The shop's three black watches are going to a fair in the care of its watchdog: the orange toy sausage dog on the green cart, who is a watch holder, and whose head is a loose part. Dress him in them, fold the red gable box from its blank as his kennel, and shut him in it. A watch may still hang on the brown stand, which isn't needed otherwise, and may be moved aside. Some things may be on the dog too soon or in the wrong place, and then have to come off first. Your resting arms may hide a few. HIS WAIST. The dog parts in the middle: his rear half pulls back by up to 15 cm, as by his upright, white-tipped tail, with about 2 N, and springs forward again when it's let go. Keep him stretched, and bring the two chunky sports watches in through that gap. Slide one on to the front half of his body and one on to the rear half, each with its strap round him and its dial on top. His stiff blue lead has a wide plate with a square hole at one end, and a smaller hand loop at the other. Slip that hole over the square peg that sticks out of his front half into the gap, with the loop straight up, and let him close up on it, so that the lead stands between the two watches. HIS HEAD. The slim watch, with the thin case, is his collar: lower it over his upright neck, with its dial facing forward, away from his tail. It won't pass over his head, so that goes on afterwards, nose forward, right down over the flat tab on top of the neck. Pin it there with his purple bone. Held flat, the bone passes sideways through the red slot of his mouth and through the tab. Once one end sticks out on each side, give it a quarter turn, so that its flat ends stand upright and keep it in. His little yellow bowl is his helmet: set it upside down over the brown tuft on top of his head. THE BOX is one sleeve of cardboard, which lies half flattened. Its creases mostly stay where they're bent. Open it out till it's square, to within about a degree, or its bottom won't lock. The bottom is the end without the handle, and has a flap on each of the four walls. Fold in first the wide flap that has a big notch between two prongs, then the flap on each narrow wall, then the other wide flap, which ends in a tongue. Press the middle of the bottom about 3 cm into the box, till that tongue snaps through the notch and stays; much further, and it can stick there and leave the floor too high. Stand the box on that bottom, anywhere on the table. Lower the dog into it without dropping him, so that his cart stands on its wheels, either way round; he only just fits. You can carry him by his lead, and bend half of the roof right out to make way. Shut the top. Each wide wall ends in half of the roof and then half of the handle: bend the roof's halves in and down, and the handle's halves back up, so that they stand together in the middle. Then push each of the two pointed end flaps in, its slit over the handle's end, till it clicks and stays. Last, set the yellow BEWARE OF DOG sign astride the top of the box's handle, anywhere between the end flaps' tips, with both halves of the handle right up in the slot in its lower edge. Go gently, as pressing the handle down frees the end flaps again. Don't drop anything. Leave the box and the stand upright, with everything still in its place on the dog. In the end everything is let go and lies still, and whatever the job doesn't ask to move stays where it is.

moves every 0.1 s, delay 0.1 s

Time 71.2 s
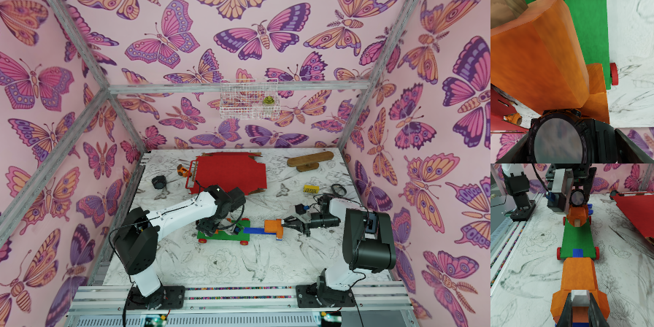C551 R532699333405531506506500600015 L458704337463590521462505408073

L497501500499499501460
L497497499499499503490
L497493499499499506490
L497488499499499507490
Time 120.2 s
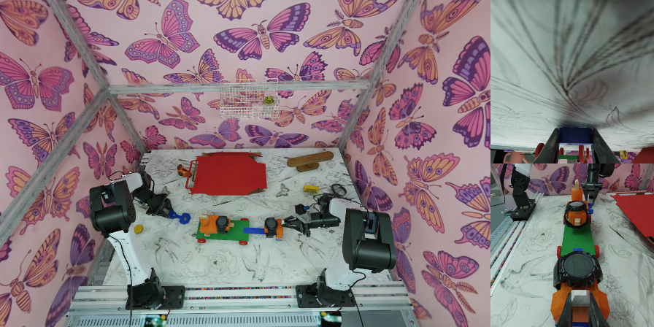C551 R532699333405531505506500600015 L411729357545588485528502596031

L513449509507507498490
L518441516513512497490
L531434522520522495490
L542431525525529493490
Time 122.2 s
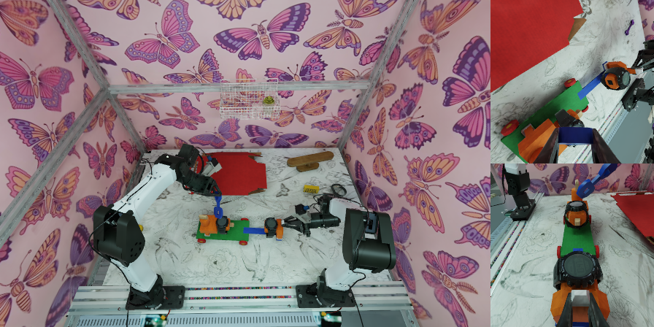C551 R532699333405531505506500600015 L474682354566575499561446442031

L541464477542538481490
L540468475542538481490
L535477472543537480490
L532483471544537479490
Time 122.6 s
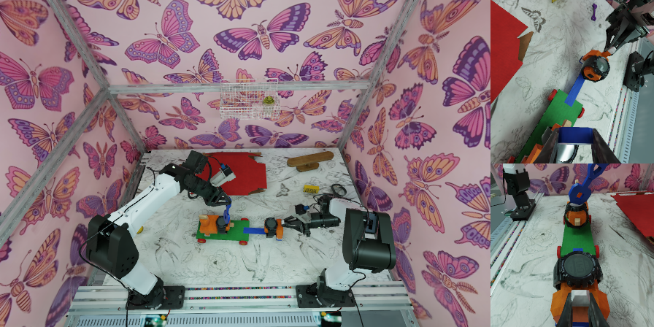C551 R532699333405531505506500600015 L485680344573568495529462412031

L526500474540532479490
L521516480536527482490
L516519493528519484490
L512516505524511487490
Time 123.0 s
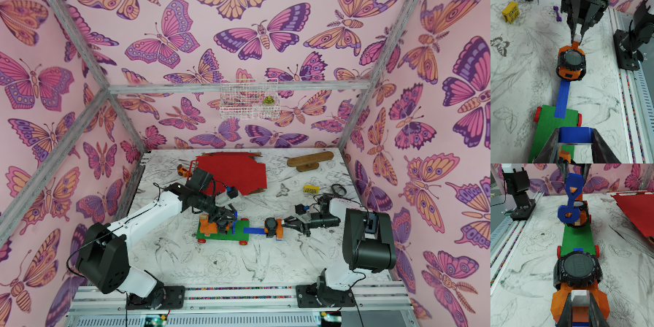C551 R532700333405531505506500600015 L490690332579560487498482402031

L506510513519506490490
L503504515515503491490
L503495515513502492490
L503489513511502492490
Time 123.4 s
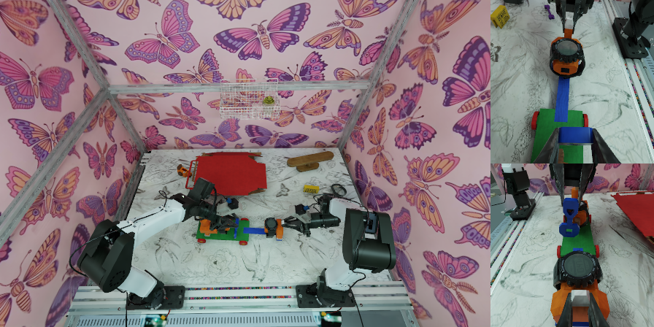C551 R532700333405531505506500600015 L489697332580559490495489401031

L505486511510502492490
L505486509509502493490
L504487508507502494490
L504487507507502494490
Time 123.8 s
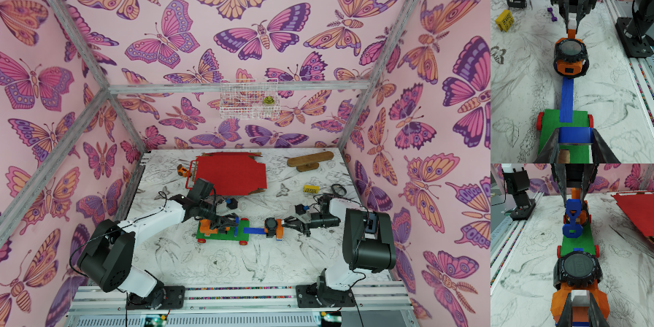C551 R532700333405531505506500600015 L490697333581558491495492400031

L504487507507502494490
L504487507507502494490
L504487507507502494490
L504487507507502494490
L503488505505502495490
L502489503504502495490
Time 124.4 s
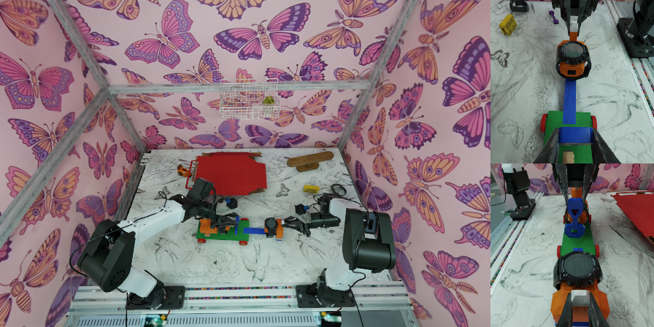C551 R532700333405531505506500600015 L490696335582556493494496400031

L502491501502502496490
L502492500502501497490
L502493500
L502493500
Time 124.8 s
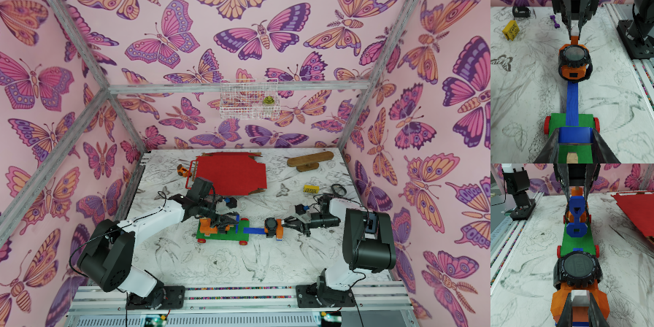C551 R532700333405531505506500600015 L490695335583555493494498400031

L501494499
L501494499
L501494499
L501494499
L501494499
L501494499
L501494499
L501495499
L501495499
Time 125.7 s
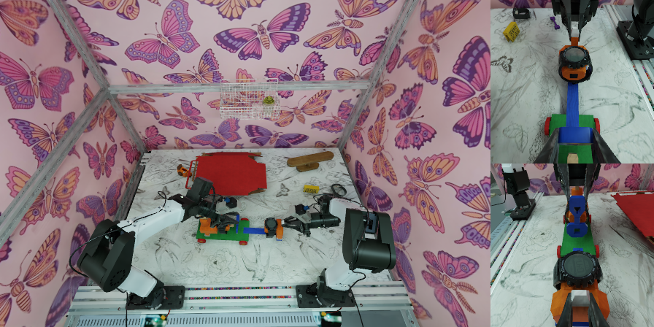C551 R532700333405531505506500600015 L490695335584555493493498400031

L501496500
L500496500
L500497500
L500497500
L497495500500500498490
L491493502500499494490
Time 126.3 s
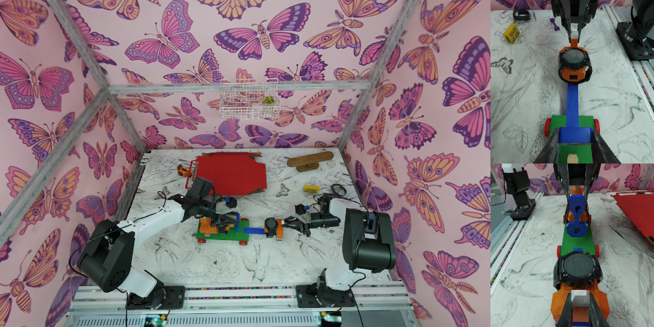C551 R532700333405531505506500600015 L491695335584554493493498400031

L487492502500499493490
L490494501500499494490
L497495499501501496490
L501497497
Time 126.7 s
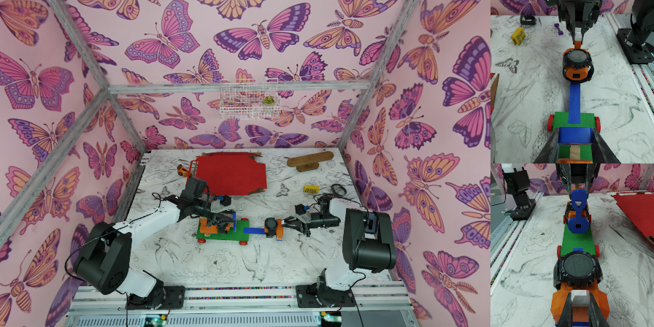C551 R532700333405531505506500600015 L487693336587549494495498400031

L501498498
L500499498
L500499498
L500499498
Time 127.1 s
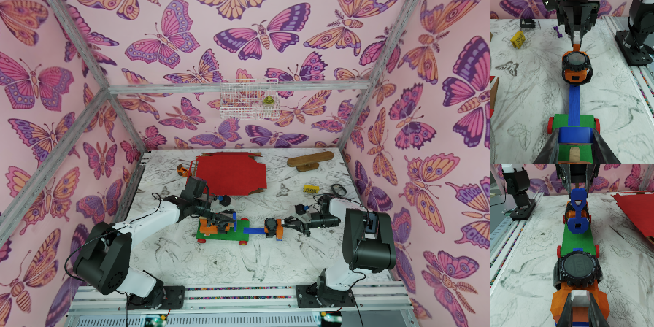C551 R532700333405531505506500600015 L488693336587548494494498400031

hold
hold
hold
hold
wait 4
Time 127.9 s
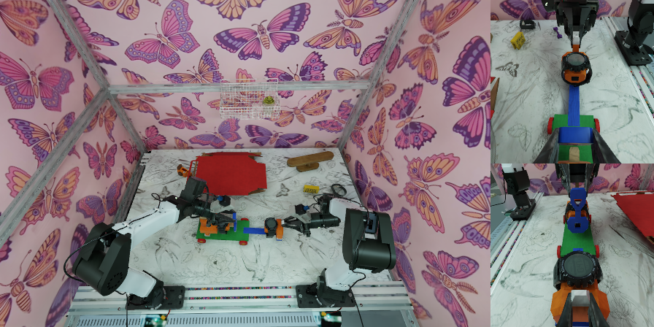C551 R532700333405531505506500600015 L487692336587548494494499400031

L499500500500500501490
L498499500
L496499500
L494499500
L492499501
L491500501
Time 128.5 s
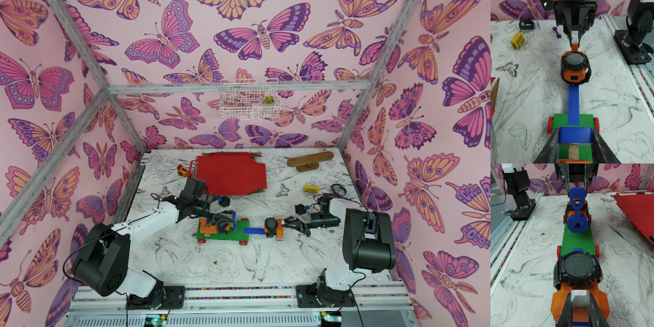C551 R532700333405531505506500600015 L486692336587548494494500400031

L491500501
L492500500
L491500500
L491500500
